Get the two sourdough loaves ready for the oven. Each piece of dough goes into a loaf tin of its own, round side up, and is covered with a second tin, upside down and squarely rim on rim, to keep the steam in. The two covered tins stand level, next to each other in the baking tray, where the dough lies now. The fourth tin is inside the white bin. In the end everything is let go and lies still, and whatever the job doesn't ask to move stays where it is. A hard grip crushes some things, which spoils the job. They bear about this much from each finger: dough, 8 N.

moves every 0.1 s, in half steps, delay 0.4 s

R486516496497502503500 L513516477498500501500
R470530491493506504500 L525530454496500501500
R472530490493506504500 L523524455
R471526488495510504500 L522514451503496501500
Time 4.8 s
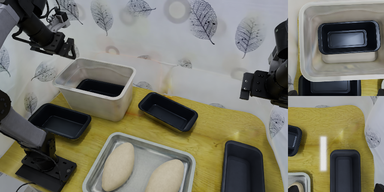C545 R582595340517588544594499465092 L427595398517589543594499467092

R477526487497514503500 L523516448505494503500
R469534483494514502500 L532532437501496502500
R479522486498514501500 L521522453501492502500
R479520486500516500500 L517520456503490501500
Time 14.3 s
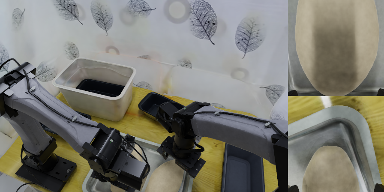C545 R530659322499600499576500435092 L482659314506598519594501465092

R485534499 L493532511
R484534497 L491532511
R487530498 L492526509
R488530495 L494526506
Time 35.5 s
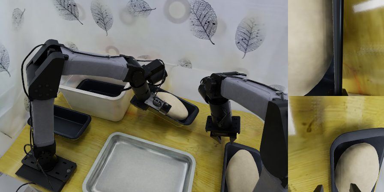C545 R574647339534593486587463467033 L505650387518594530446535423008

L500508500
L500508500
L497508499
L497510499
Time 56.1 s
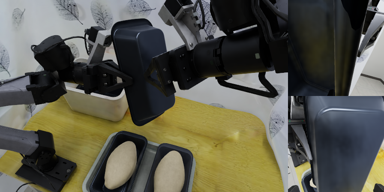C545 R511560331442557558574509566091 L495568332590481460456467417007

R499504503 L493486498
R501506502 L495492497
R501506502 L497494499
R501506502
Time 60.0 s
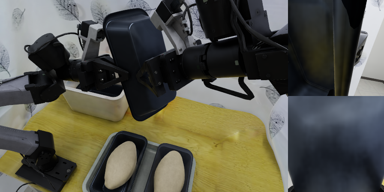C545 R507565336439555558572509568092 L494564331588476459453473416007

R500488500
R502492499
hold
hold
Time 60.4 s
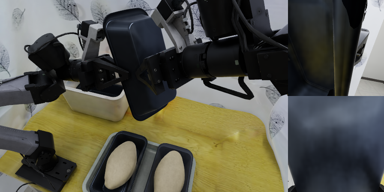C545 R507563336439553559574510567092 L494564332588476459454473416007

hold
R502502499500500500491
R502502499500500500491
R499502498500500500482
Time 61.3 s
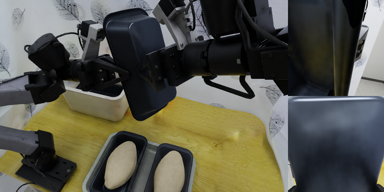C545 R507562336439551561574509566087 L494564332588476459454473416007

hold
hold
L483506506
L467510515
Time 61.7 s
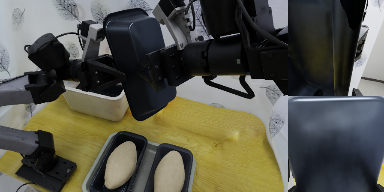C545 R507562336439552560574509566087 L494564332588476459454473416035

R506494492498500501490 L445522524499502504500
R512492486498502501490 L431540529500504506500
R512492484 L444544516499510509500
R512502484489508499490 L470558512504510524500
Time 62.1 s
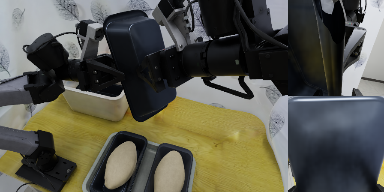C545 R507562336439552560574509566087 L492562333588475461455474415035

R507512483482514497490 L491568511510508537500
R500530487475520495490 L504586524514500548500
R495544497471528495490 L509594533515498552500
R490564508467532490490 L509608539514496556500
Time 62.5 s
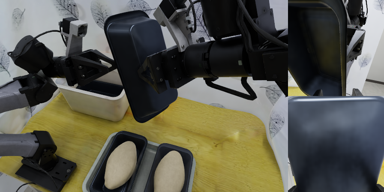C545 R508563335440553560574510566087 L482565339590476464458476412035

R487576513465534488490 L509624548512498557500
R494558513474530490490 L507614535503500549500
R495558512475530489490 L502622537499502549500
R494566513474530490490 L493616536503502547500
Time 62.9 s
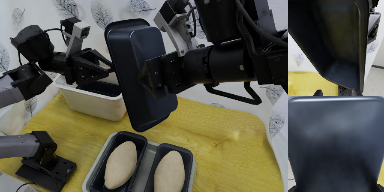C545 R506567331443560557578517560087 L482570343594495467466482408035

R491564511477526488490 L490590533504502539500
R487578513474528485490 L483586533507504540500
R487590511472528484490 L478594537506506544500
R489582510474526483490 L478576528504506537500
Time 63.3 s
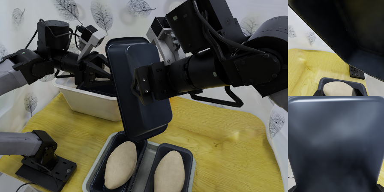C545 R504574331450568554584523550087 L484584352594518471475480405035

R489588510471526482490 L471578528504508539500
R488588508471528482490 L463578529505508541500
R494578506475524483490 L468564525503508535500
R492584502472526480490 L462568527502508537500
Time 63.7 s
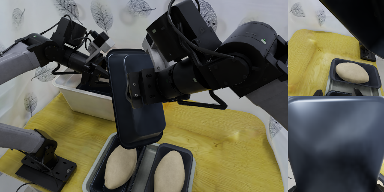C545 R501582331456574550588526539087 L484594361589537475480483403035

R492588501470528478490 L459568528502510539500
R493578498474524479490 L464556524498508534500
R492578496474524479490 L461560528497508537500
R494574494473526481490 L455562529498508539500
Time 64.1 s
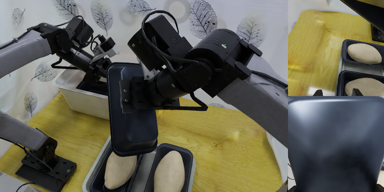C545 R498590332461580545592528528087 L480603368581554478482489402035

R496566493475524481490 L460554526496508533500
R492572490472524480490 L454558527495508535500
R489574487472524480490 L451560531494508540500
R491560484475522483490 L456554527493506536500
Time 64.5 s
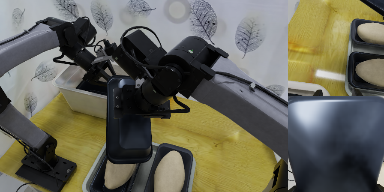C545 R494599332468587539595527516087 L476610377571569483481494402035

R488562483474522483490 L452560528492506539500
R487564481471524482490 L448564527492508539500
R489562480473522481490 L451558522490506535500
R491570478470524480490 L446564522492508539500
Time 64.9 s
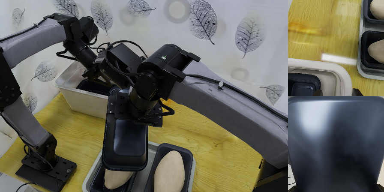C545 R491608331476592532597524504087 L471616386558581487481498402035

R494572475468524479490 L444568520492508540500
R497564478470522480490 L449562517491508537500
R496568476470522478490 L445570518492506539500
R498570473470522478490 L443572519495508537500
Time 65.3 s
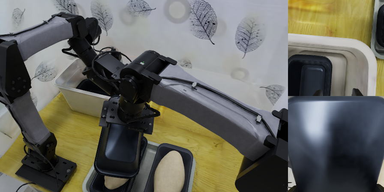C545 R487615330481595525597522493087 L465624394543590491479500402035

R502562474472520478490 L449566517496506533500
R506562473472518478490 L450566514495506531500
R511554475474514477490 L454568507493506530500
R513550475476512478490 L456570500488504529500
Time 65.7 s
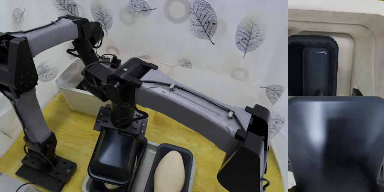C545 R482623330484597516596519481087 L458631400526596494476500403035

R515546476478512478490 L458566495487504525500
R520542477480510477490 L465558490486502521500
R520540479482508476490 L468552485485502518500
R523540480484506476490 L472548484484502516500
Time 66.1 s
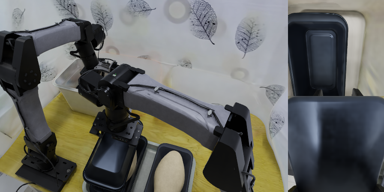C545 R480629329487599510595515474087 L453636405513599500473504404035

R525540479484504476490 L473550481482502514500
R525542481484504476490 L474550479482502514500
R525542481484504476490 L474552477481502513500
R525542481484504476490 L476550476481502513500
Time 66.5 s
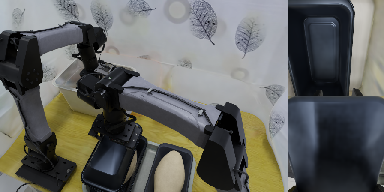C545 R479632329488599507595513471087 L450639407506600503472505404035

R525538481486504475490 L479544475480500511500
R525532481486504477490 L483540474480500509500
R527528481487502479490 L484538471479500507500
R527524481489502478490 L486538471478500505500
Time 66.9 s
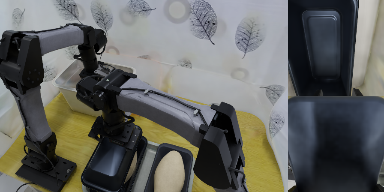C545 R478635329490599505595511471087 L448641408502600504471505404035

R527524481489502478490 L486538469478500505500
R527524481489502478490 L486538469478500505500
R527522481489502478490 L489532472480500504500
R528514482490502482490 L493518477486500502500
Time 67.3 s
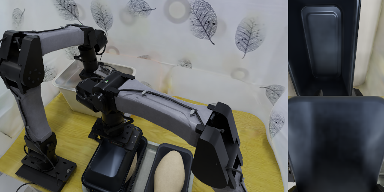C545 R478636329491599504595510470087 L448642409500600505471505404035

R525504486494500487490 L498506482490500501500
R520498489495500491490 L498500482492500501500
R515496493498500494490 L499498485494500500500
R510496497 L501500489
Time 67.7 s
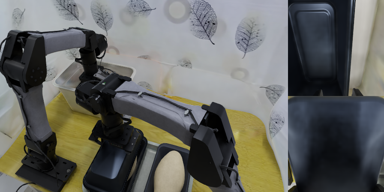C545 R479639328496600501595504469087 L446647407498600499471499404035

R504498499 L500500494
L501500496
hold
hold
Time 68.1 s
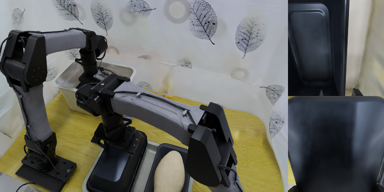C545 R481639326499600499595500469087 L446647406497600497471496404035

hold
hold
R501508502
R501518504
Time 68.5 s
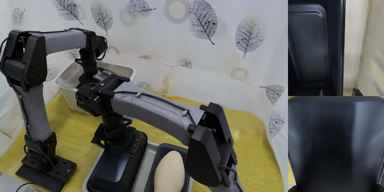C545 R482639326500600499595500469087 L446647405497600496471495404035

R501526502
R499534503
R496526506
R492520509
R492514509504500505490
R492514509504500505490
R494510506
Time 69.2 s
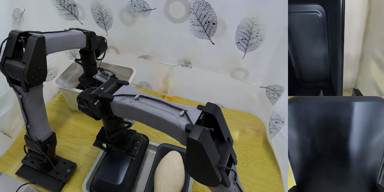C545 R483643325503600497595497469087 L446647405497600496471495404035

R496510506
R497506505503500503514
R497506505503500503505
R499506504
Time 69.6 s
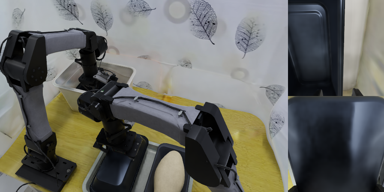C545 R482645326502600498595498469087 L446647405497600496471495404035

R499504504
R497498503
R499494503
R499494503
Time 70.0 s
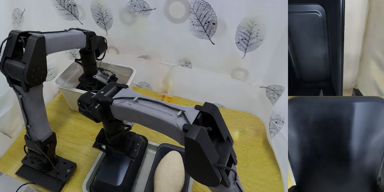C545 R482646326502600498595498469091 L446647405497600496471495404035

R499494503
R499486503501500504500
R499478503502500506500
R499460503506500511500
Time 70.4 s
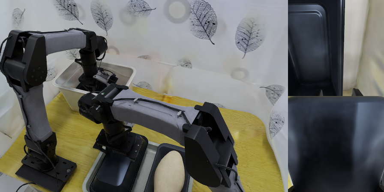C545 R482646326501600498595498469091 L446647405497600496471495404035

R501444502509500514500
R512420511516492516500
R524406522520484517500
R538394534528474516500
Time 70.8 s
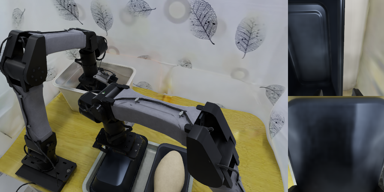C545 R482644326499600500595501469091 L446647405497600496471495404035

R550388545532468515500
R557384553536466514500
R558386555538462513500
R553390552537460511500
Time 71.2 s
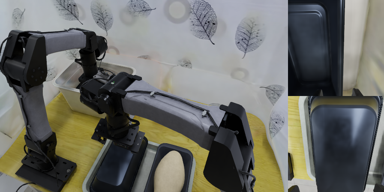C545 R483629328487599510595515474091 L446647405497600496471495404035

R546390550538460513500
R533402544535464512500
R522414535529468512500
R503440522520474510500
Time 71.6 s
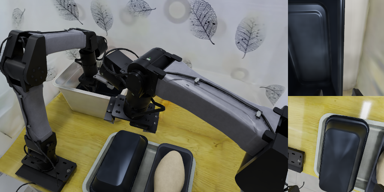C545 R493611335476594525596527491091 L446647405497600496471495404035

R492464513513482508500
R485480507506486506500
R483482506504488507500
R482482504503490510500
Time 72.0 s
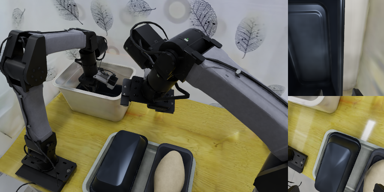C545 R500599341469588535595531506091 L446647405497600496471495404035

R482482504503490510500
R485484505503494510500
R488486508502496508500
R492492507
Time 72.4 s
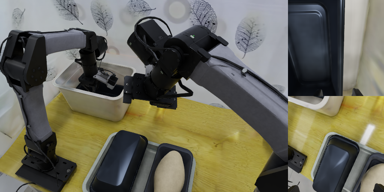C545 R500599341469588535595530510091 L446647405497600496471495404035

R495496504
R497504503
R499508503
R499506503
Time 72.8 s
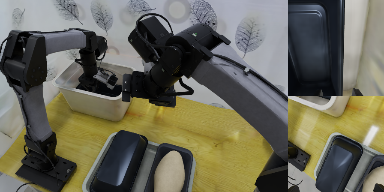C545 R499596342464586536593533513091 L446647405497600496471495404035

R501508502
R501508502
R501506502
R501508502
R500506500
R500506500
R500506500 L501522502
R500506500 L500544500
R500506500 L503560501
R500506500 L505564509
R500506500 L507560515
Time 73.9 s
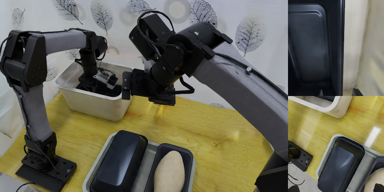C545 R498596342463586536593534513091 L446647405497600495471495404035

R500506500 L507560516
R500504500 L504560511
L502562508
L502550506
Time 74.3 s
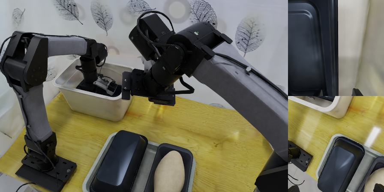C545 R498596342463586536593534513091 L445655403497600495471494404035

L504534507
L505522509
L502520506
L501520504
